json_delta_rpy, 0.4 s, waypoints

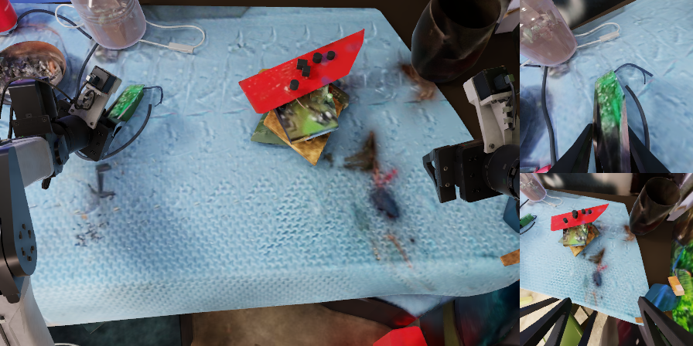R 329 -273 227, 61 18 -77, 26 -96 -2, 91. L 504 254 17, 67 -36 -65, -54 -84 -10, 40. Camera -2 6 847, 44 -2 -90, 0 -100 2

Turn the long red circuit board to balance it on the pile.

{"right": {"position": {"x": -10.0, "y": 12.0, "z": 24.0}, "rotation": {"roll": 0.6, "pitch": -3.8, "yaw": 4.8}, "grip": 1.00}, "left": {"position": {"x": -0.6, "y": 0.4, "z": 0.2}, "rotation": {"roll": -0.4, "pitch": 0.1, "yaw": 0.0}, "grip": 0.00}}
